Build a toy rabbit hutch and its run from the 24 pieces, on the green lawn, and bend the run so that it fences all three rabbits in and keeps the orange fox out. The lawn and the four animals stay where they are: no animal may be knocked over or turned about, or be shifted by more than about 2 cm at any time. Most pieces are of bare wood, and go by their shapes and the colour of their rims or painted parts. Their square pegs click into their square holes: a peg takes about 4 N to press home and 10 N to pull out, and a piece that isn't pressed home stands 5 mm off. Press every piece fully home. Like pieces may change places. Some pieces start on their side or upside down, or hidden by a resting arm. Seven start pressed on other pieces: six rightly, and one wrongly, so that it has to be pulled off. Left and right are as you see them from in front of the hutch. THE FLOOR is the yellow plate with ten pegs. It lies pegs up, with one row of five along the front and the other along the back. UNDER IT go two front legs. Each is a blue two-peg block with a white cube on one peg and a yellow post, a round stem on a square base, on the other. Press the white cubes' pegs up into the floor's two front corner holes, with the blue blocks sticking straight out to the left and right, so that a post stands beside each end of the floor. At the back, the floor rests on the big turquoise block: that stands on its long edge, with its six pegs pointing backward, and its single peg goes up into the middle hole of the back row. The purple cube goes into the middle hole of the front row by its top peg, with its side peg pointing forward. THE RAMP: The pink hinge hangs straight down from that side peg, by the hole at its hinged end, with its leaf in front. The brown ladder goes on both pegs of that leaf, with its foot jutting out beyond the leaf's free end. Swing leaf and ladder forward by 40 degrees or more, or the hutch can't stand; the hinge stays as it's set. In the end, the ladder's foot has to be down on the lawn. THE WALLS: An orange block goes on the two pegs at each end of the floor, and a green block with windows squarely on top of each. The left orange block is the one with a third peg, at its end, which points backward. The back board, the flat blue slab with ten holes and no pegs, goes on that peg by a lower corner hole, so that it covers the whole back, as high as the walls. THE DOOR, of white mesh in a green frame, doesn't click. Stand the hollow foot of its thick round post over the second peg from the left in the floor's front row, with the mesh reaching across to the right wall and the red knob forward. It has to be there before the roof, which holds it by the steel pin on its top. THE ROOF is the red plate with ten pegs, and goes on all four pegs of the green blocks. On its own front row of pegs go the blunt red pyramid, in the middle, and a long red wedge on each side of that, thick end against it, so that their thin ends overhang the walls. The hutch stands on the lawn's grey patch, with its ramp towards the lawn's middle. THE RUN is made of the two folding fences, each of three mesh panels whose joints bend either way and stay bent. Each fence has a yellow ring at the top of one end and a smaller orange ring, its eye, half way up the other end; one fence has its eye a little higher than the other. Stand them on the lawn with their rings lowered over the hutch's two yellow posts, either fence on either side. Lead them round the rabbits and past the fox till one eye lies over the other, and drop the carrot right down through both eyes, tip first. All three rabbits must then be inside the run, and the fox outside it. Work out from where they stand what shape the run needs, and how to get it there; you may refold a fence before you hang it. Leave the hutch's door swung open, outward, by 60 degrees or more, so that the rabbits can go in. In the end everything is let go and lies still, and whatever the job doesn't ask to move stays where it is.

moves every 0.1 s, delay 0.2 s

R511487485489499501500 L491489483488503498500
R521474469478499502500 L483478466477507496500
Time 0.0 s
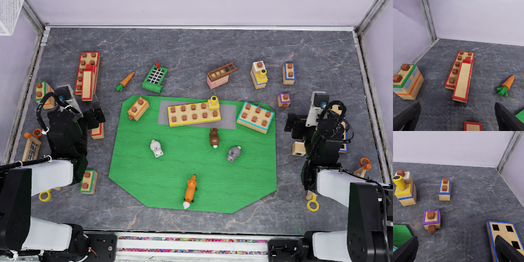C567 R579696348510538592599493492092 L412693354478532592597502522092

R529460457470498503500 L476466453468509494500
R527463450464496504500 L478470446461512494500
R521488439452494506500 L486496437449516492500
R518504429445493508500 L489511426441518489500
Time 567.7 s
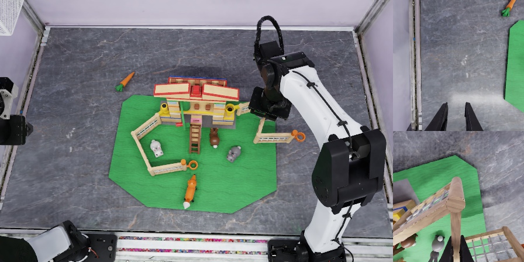C567 R546696339499600501594501466008 L393670320502591541600499497022

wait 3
R501497501
R501495502
R501497502
R501499502
R501499502
R501498502
R501498502
R501498501
R501498502
R501498502
R500498501
R499498501
R499498501
R500498501
R500498501
R500498501
R499498501
R499502501
R500506500
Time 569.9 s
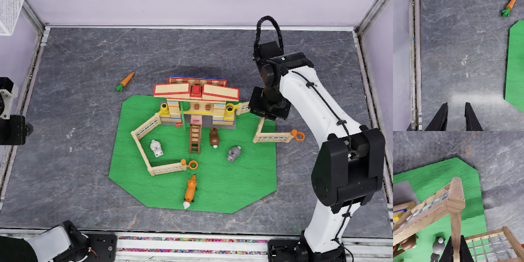C567 R546696340499600502594502466008 L393670320502591541600499497022

R500509500
R500513500
R500513499
R501512498
R500509497
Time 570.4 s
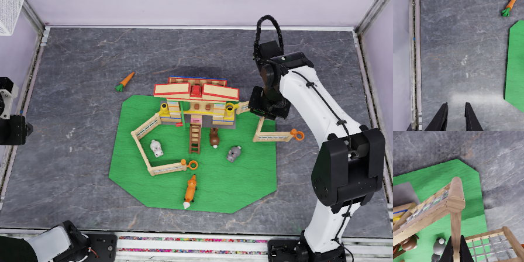C567 R546696341499600503594502466008 L393670320502591541600499497022

R500508497
R501508496
R501508496
R500506497
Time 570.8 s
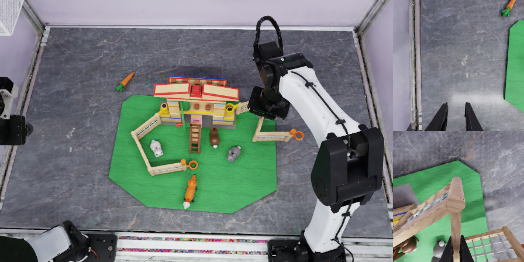C567 R546697341499600503594502466008 L393670320502591541600499497022

R500503499
hold
hold
hold
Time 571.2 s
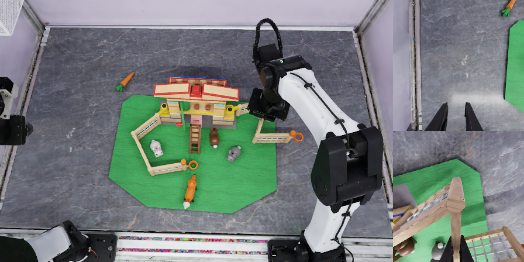C567 R546699340499600503594502466008 L393670320502591541600499497022

R500506499
R499511500
R499514499
R499514500
R499508501
R498504503
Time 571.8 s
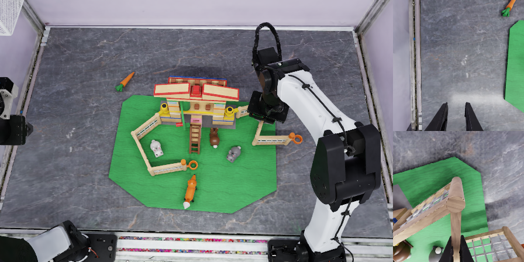C567 R546703339500600501594501466008 L393670320502591541600499497022

R498501503501499501514
R498501501501499501514
R498500501501499501512
R499500500
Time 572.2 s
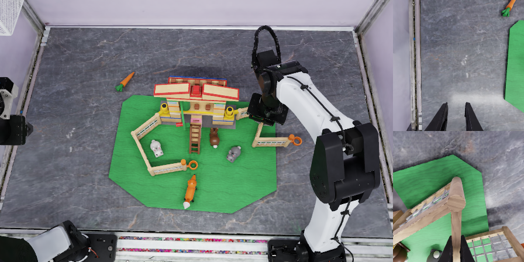C567 R546704340499600502594501466020 L393670320502591541600499497022

hold
R499498501
R501487494497500499500
R503475488495500499500
R503463489495500499500
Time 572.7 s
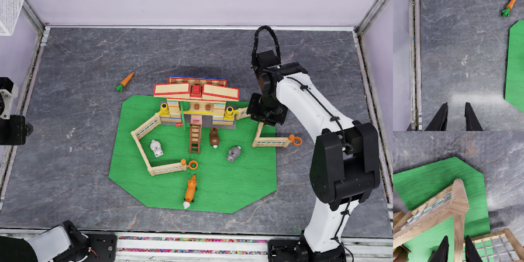C567 R546704340499600502594501466021 L393670320502591541600499497022

R502455493
R503444491498498499500
R504436487497497499500
R503423493505488500500
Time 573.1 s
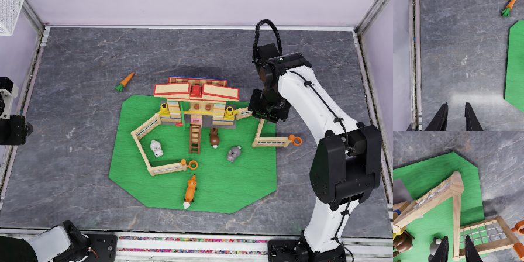C567 R546696339500600498594500466021 L393670320502591541600499497022

R502413500514480501500
R505409495523462499500
R509405488529449495500
R514413481528438487507
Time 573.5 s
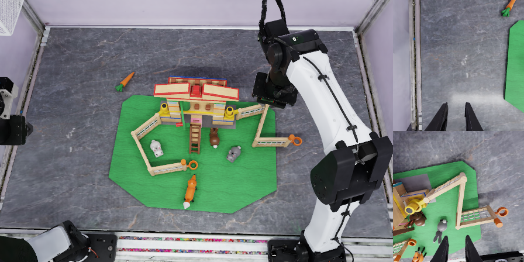C567 R545673342497600509598505482021 L393670320502591541600499497022

R514423482526432480507
R513449484519427473506
R513472483512423467500
R513498482503427466505
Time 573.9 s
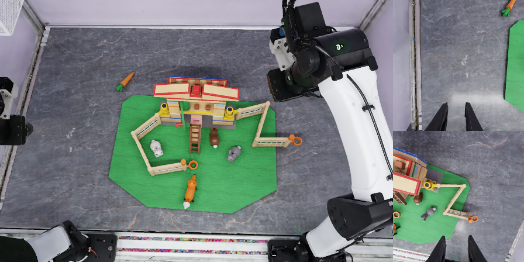C567 R548651336495595531594493534028 L393670320502591541600499497022

R512515481496433467500
R511538481486443471500
R510554483480452474500
R508565490479464480500
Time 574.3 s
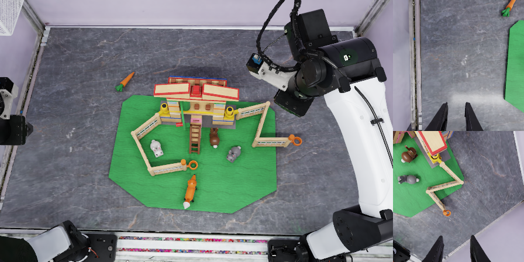C567 R552654331503596527539474589033 L393670320502591541600499497022

R505573498480473484500
R501564507488482490500
R498553511496487495500
R498539509501491498500
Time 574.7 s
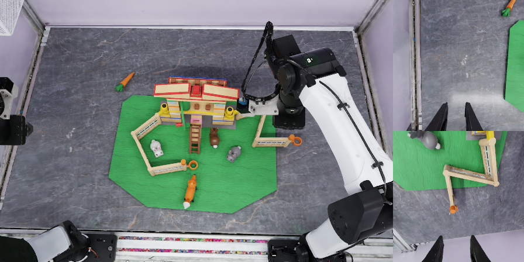C567 R554678327515599503507496600033 L393670320502591541600499497022

R498532506503493499500
R500528502501496499500
R502525498500497498500
R501514499
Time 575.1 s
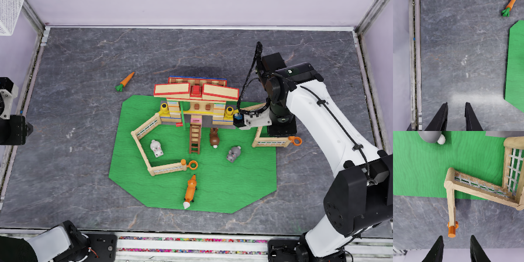C567 R554690327516599501501499600033 L393670320502591541600499497022

R501507500
R500500502
hold
hold
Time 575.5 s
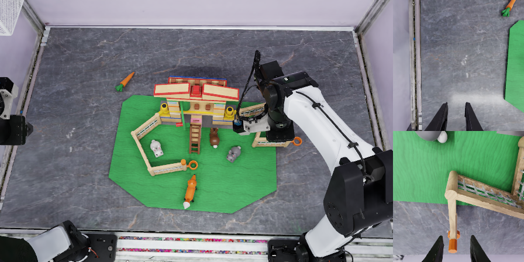C567 R554695327516599501499499600033 L393670320502591541600499497022

hold
hold
hold
hold
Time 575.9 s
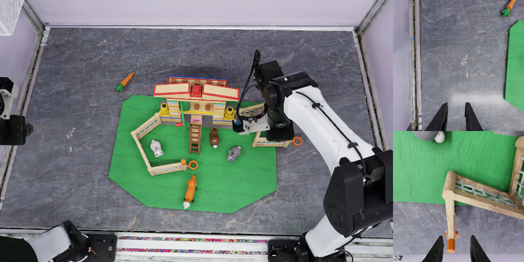C567 R554695327517599502499498600033 L393670320502591541600499497022

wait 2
R500500498
hold
R500503495499501501500
R501505492
R501514495500502502500
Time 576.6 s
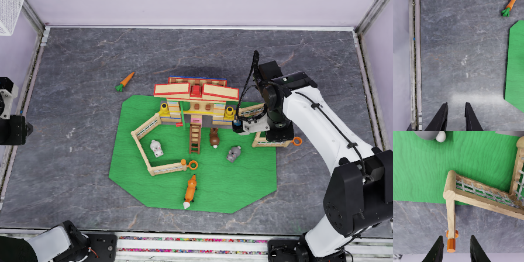C567 R555695327518598502498499600033 L393670320502591541600499497022

R500519502503502502500
R499518507505502503500
R499516508504502503500
R498509509504502503500
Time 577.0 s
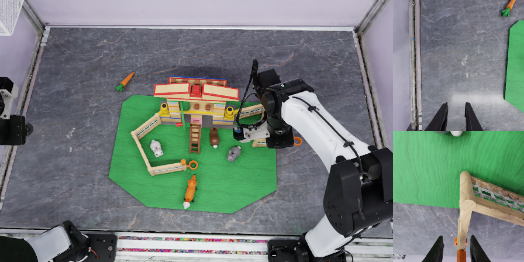C567 R556701322519598497498503600033 L393670320502591541600499497022

R497505509504502503500
R497503507503501502500
R497503505502501502500
R498502505
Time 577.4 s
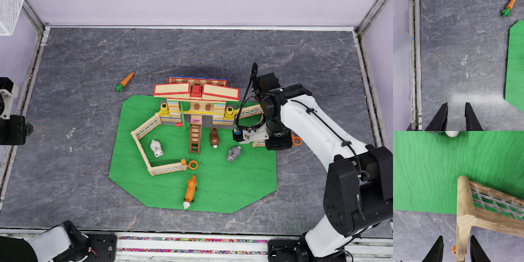C567 R556703323518598500498501600033 L393670320502591541600499497022

R499502505
R498502504
R498502502
hold
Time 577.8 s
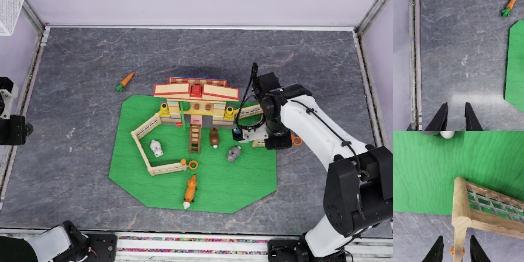C567 R555703324518598501498499600033 L393670320502591541600499497022

hold
hold
hold
hold
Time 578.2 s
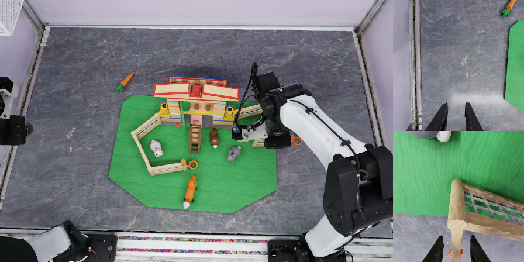C567 R555704325517599501498499600033 L393670320502591541600499497022

R501500499500501500467
R501500500500501500467
R501500500500501500487
R500499500500500500493
